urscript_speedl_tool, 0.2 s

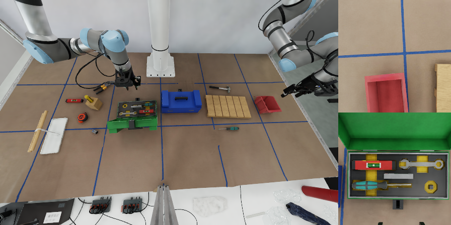R -204 594 438, 0 100 0, -100 0 -9, 52. L 789 566 391, 4 100 -3, -100 4 0, 88. Camera 807, 5 91 42, 100 -5 0

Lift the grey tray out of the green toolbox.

speedl(in_tool([-0.004, -0.001, 0.009, 0.00, 0.00, 0.00]), a=5) # right
rq_move(104) # right
speedl(in_tool([0.000, 0.000, 0.000, 0.00, 0.00, 0.00]), a=5) # left
rq_move(0) # left
